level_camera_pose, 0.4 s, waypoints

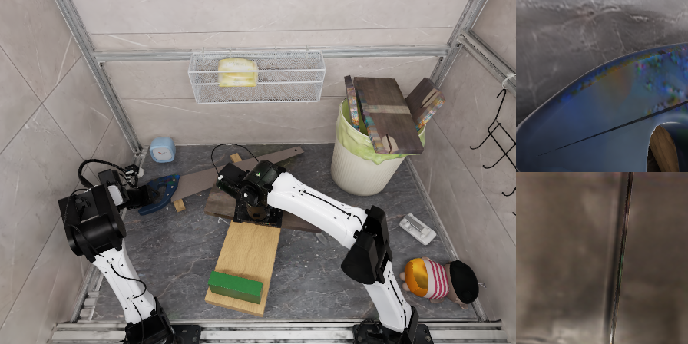R -9 693 408, 1 97 25, 99 2 -14, 79. L -404 846 601, 30 73 61, 92 -40 2, 27. Camera 876, -1 77 64, 100 2 0
R498673352501597525599502486079 L399711400530573561592460502027

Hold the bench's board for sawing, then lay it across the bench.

R515656356469582548586503550080 L399711400530573561592460502000
